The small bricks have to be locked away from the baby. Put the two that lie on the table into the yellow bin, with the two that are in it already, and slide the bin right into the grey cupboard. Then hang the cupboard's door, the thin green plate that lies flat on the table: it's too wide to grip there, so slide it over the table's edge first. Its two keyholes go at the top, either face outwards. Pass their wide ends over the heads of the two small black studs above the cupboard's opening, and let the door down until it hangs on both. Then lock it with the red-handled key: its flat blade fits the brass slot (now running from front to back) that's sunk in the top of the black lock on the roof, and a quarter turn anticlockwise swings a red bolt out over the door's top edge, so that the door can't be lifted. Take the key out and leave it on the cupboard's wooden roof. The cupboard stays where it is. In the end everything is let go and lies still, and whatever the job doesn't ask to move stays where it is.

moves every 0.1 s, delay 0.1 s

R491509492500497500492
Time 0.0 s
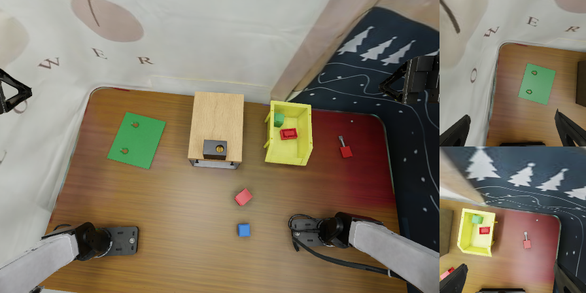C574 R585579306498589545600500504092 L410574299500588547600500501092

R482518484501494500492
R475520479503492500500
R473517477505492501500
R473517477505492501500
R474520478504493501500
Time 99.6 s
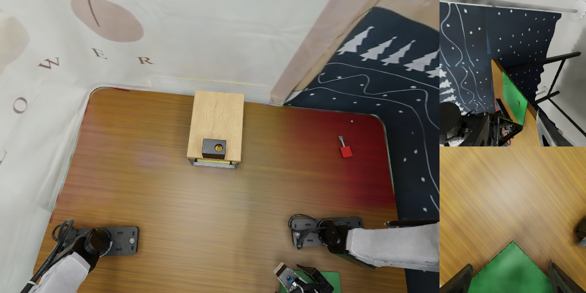C574 R546649206474593526572501569080 L525631158589546508454589501050

hold
hold
hold
hold
R497500504
R493499508
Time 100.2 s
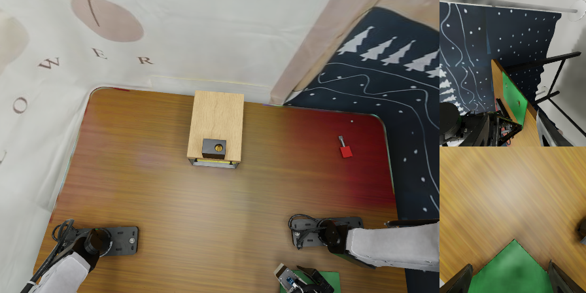C574 R546649205474593525572501569080 L525631158589546508454589501050

R491498511
R490497512
R493494511
R495491511
R497484507
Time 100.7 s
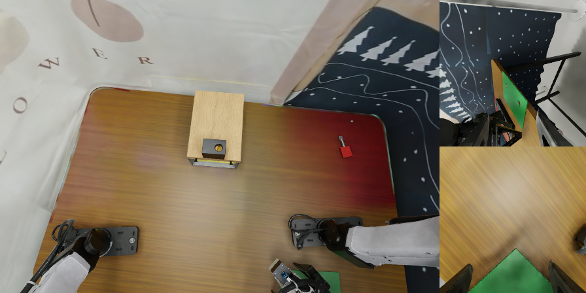C574 R543647208475594525572501569080 L525631158589546508454589501050

R496478502
R494484494500492503490
R493493488500485503490
R493499487502480503495
R493500485502476504500
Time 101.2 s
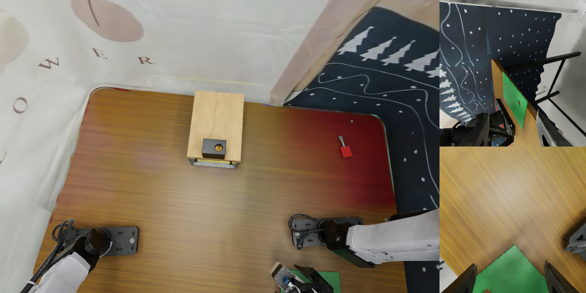C574 R543641208474594523566500575071 L525631158589546508454589501050

R493501485503475504500
R493502486504475504500
R494503488504474503500
R495504490505474503500
R498504497505481502500
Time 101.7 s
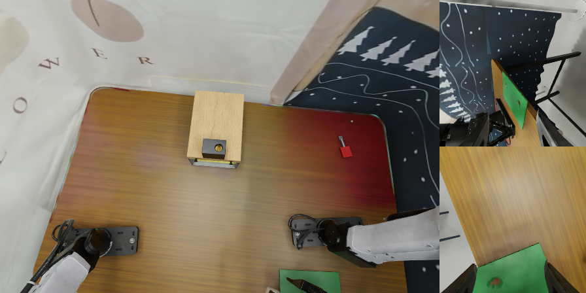C574 R540641199465593512541504591071 L525631158589546508454589501050

R500505499506482502500
R499507499505484502500
R499508498505483502500
R501508503505488502500
R501507503505488502500
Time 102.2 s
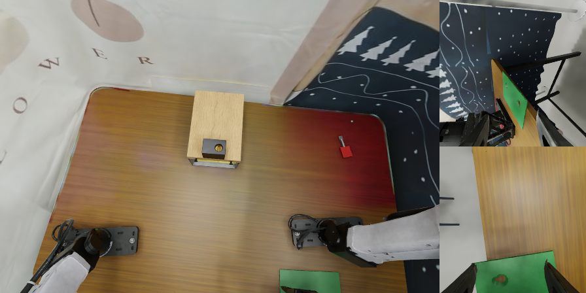C574 R539641194462592505521504598071 L525631158589546508454589501050

R501507501505488502500
R500507499504486502500
R500508500504487502500
R502508504505491501500
R503508506504495500500
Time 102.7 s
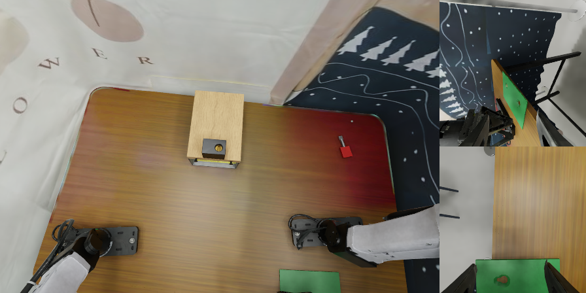C574 R539641191460592500507503600071 L525631158589546508454589501050

R503508507503497500500
R503508507503498500500
R503508507
R503508507
R502505505
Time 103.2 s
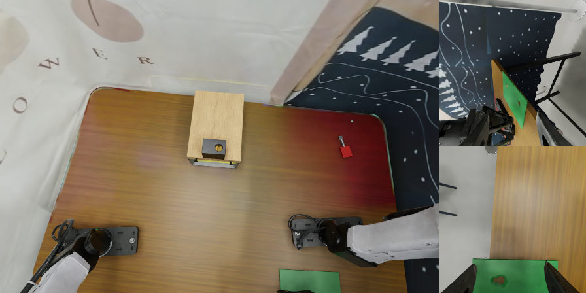C574 R539642192460592501503501600071 L525631158589546508454589501050

R501502502
R500501501
hold
hold
hold
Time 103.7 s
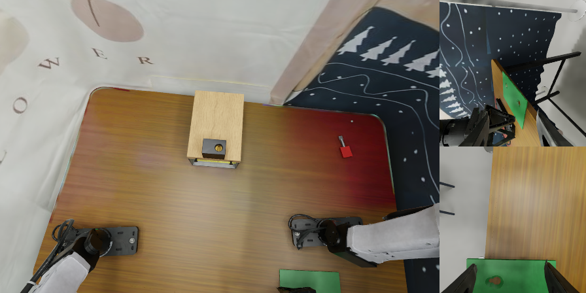C574 R540643193460592501502500600071 L525631158589546508454589501050

hold
hold
R499508499
R499515498
R500518500
R501518503503501499500
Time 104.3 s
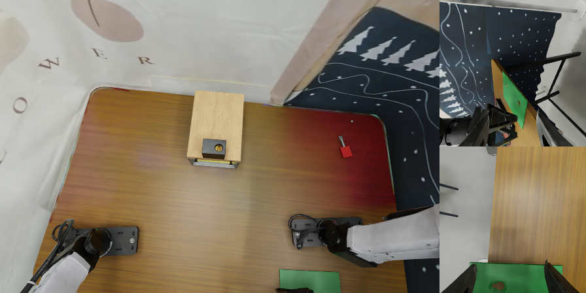C574 R539645192458591499502502600071 L525631158589546508454589501050

R501516503503501499500
R501514502
R501513502
R501510502
R501510503
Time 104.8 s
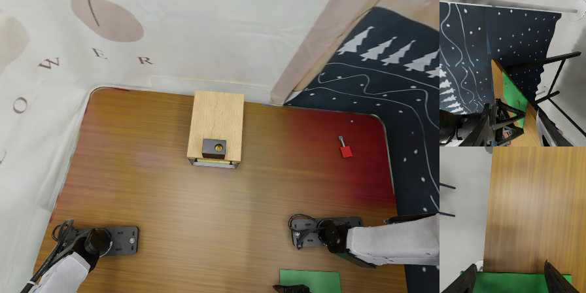C574 R539649191458591500502501600071 L525631158589546508454589501050

R501510502
R501511503
R501509503
R502506503
R501504502
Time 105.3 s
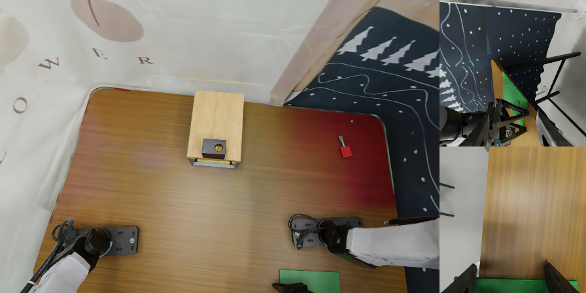C574 R539652192458591500502501600071 L525631158589546508454589501050

R501504502
R501504502
R501504502
R501503502
R501503502
R501503502
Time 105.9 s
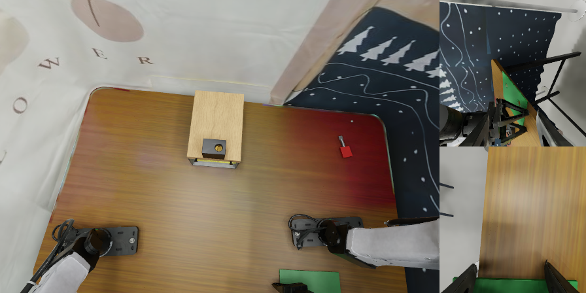C574 R539652192458591501502500600071 L525631158589546508454589501050

R501503502
R501503502
R501503502
R501503502
R495501501
R490499500500500500500
R487497499
R483496500
R486491499
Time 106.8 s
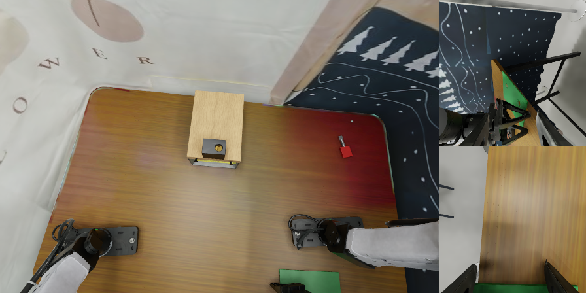C574 R537652192458591501503501600071 L525631158589546508454589501050

R489486498
R491477496 L508509506501495494500
R492469492497498501500 L516519512503489489500
R491463501498502504464 L516529519507486490500
R491461513501505507464 L514531523510486492500
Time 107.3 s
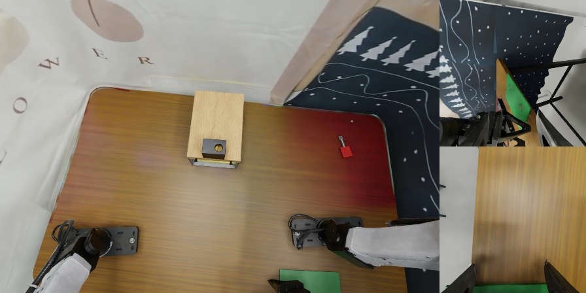C574 R536649195460592506503495600061 L528633158592538511462592495050

R491462523504508510482 L515519520508487490500
R489468515501507510500 L512508514506490492500
R488468517501509511500 L512509514507490493500
R490466523503510511500 L513510513506490492500
R490463529504511512500 L515515514507488491500
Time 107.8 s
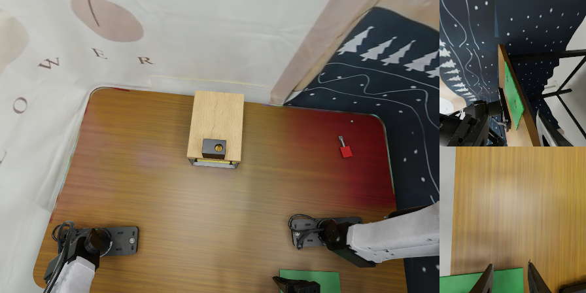C574 R536640206456588519509484598034 L533642163593526525475597494050

R488468517501509511500 L510514514508490495500
R488469519502509512500 L510515514508490495500
R491468525504510512500 L512513513507489493500
R492465531505511513500 L515517514507488492500
R490464532505512515500 L508516514509491497500
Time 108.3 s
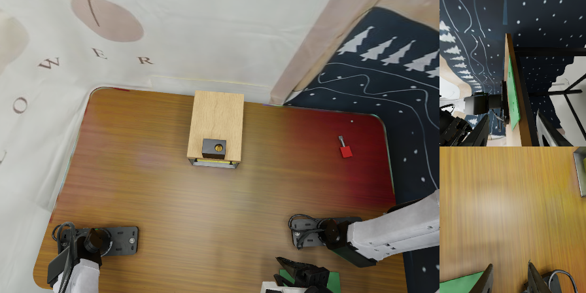C574 R536632219452581534520472594034 L539647166592513537489599493050

R490465533506512516500 L503510511509494501500
R491467532506512515500 L501502505506497502500
R492468534506512516500 L501498501503498500500
R493469534506511516500
R494471532506510515500
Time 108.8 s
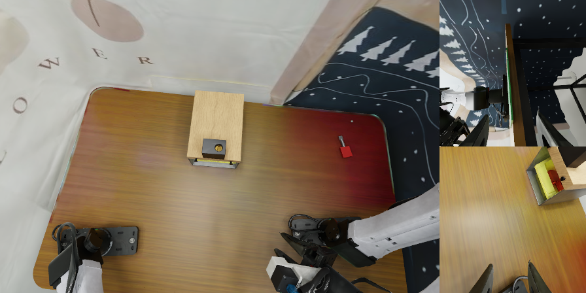C574 R536624232449570550535463586034 L540650169590509543491600498050

R495478523505507512500 L501502501
R496482520505506509500 L501503500
R497484520505506508500 L500502500
R499486521505506507500
R500487519505504506500
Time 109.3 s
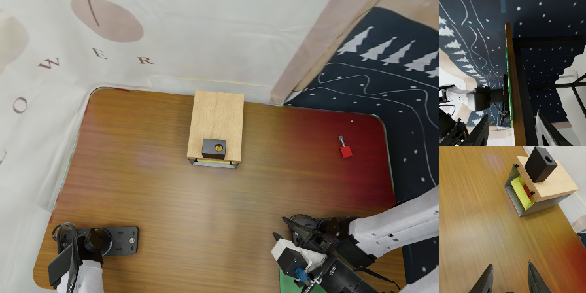C574 R534617243447559561550464579034 L540651169589508544491600500050

R501490517505503504500
R501491515505502503500
R501492513505502502500
R501492513505502502500
R501492513505502503500
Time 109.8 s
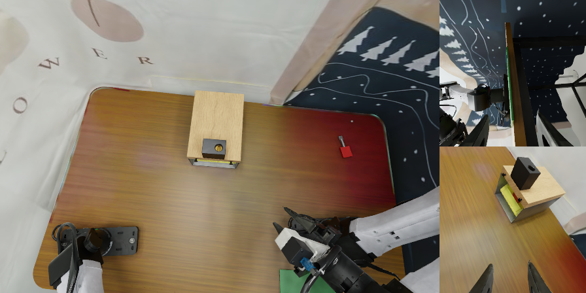C574 R534614247446554565554463576034 L540650169589508544491600500050

R501494511504502502500
R501495507503501502500
R501496505
R501497504
R501497504
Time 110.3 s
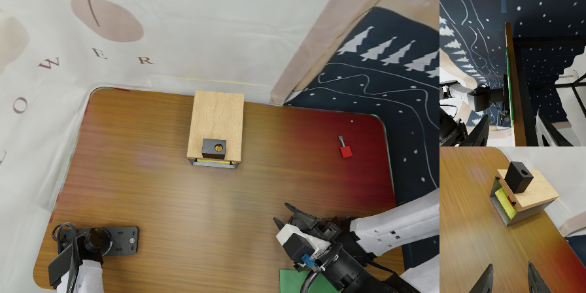C574 R534613250447551568556461573034 L540650169589508544491600500050

R501497504
R501497503
R500498502
hold
hold
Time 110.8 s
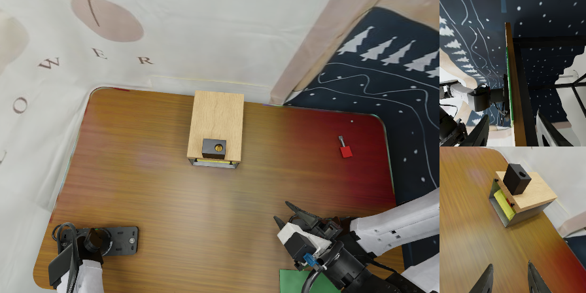C574 R534612250446550568557461573034 L540650169589508544491600500050

hold
hold
L505500508
L509500515
L512501521
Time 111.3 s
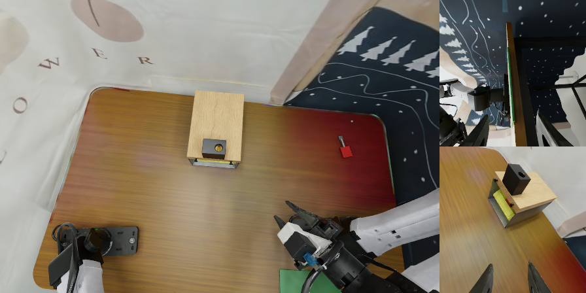C574 R534612251447550568557461573034 L541650170589507545492600499050

L511504520502503503500
L507504512503504504500
L507503506503505503500
L507499503502505502500
L507500504502504502500
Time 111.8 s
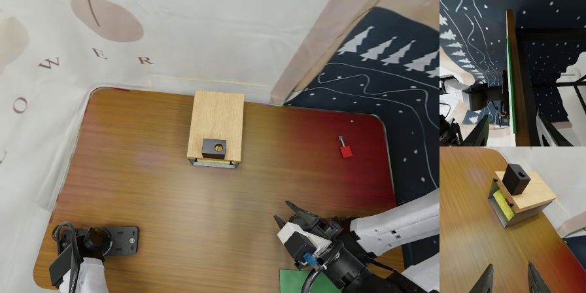C574 R534612251447550568557461573034 L545650177588508547492600498050

L506501505502504502500
L506501504502504502500
L506502503502504503500
L507503502502503503500
L506502500502503502500
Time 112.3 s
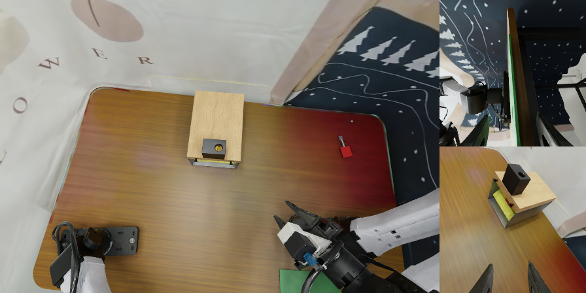C574 R534612251447550568557461573034 L548650180588508546492600498050

L504501498502503502500
L503501496502503502500
L503501496501503501500
L503501496501503501500
L503501496501503501500
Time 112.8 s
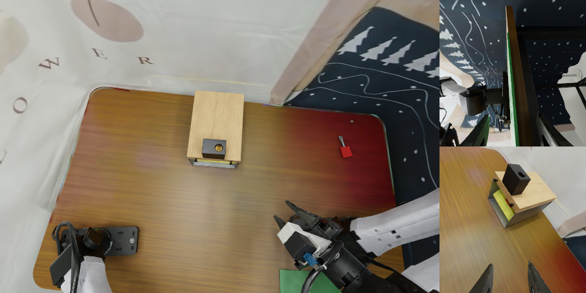C574 R534612251447550568557461573034 L548650181588508546492600499050

L502501497501503501500
L502500498
hold
hold
hold
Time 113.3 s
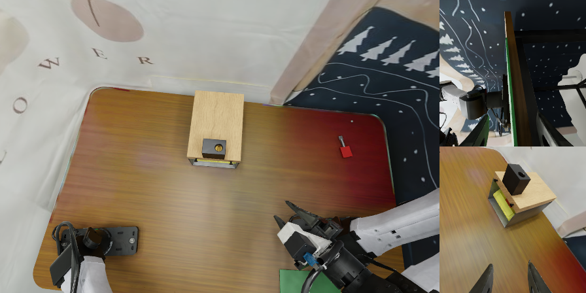C574 R534612251447550568557461573034 L549651180590509543490600500050

hold
L499500500500499500491
L499500500500499500491
L499500500500499500482
L500500500500500500482
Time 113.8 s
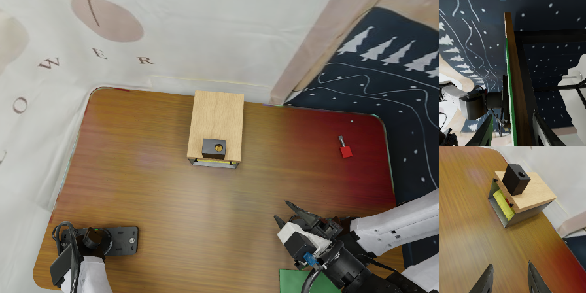C574 R534612251447550568557461573034 L549651180590509543490600500038

L500500499500500500482
L500500499500500500483
L500500499500500500486
L500500500500500500489
L500500500500500500493
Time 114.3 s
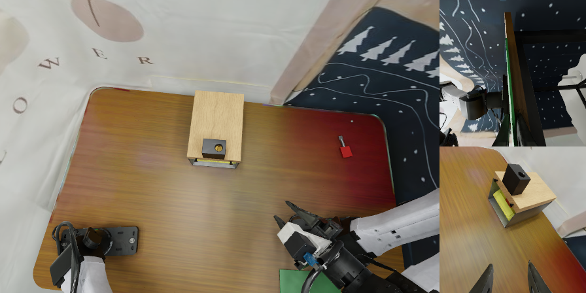C574 R534612251447550568557461573034 L549651180590509543490600500007

L498503501
L498503501
L498503501
L498503501
L498503501
L498503501
L498503501
L498503501
L498503501
L498502501
L498502501
L498502501
L499502501
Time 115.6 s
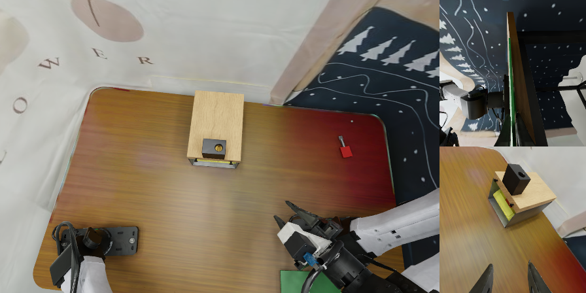C574 R534612251447550568557461573034 L549650180590508544492600499004

L499502500
L499502500
L499502500
L499502500
L500502500
L500502500
L500502500
L500502500
L500502500
L500492500
L499482500
L495473505497503502496
L491466509494505502496
L485462514488510503497
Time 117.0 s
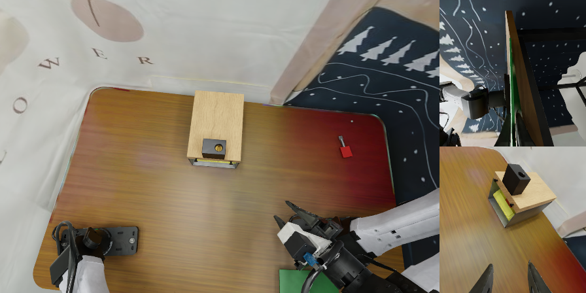C574 R534612251447550568557461573034 L547647181590512542487599501004

L482460520483513503497
L481458523477515503497
L482456521473516502497
L482456518472517502497
L481456515472518503497
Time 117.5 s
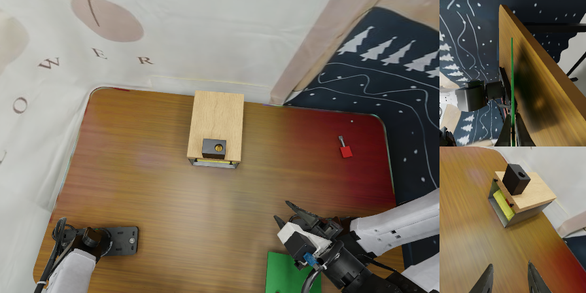C574 R534612251447550568557461573034 L535637195591531527470595492003

L481455512472519503497
L480455511472520503497
L479455509473521503497
L478454508473522503497
L479455507474521502497
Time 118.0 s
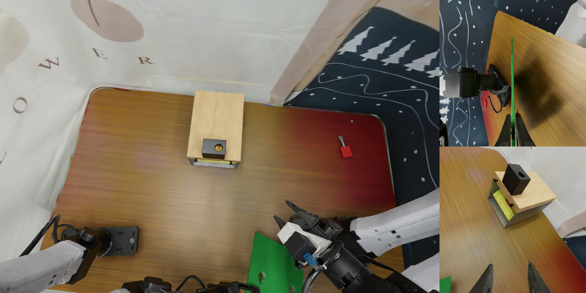C574 R534612251447550568557461573034 L523627209587549501453584473003

L479455505475520500497
L487461497480516497497
L487460499481514496497
L486458507481513496497
L491460505485510495497
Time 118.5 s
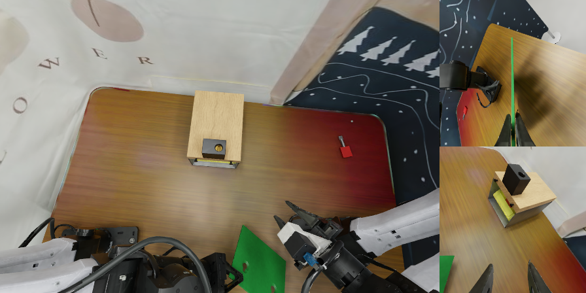C574 R534612251447550568557461573034 L513621218580556477440569460003

L492459507485509493497
L490457512485508494497
L487456521483505494497
L488455524484503492497
L490457526486501491497
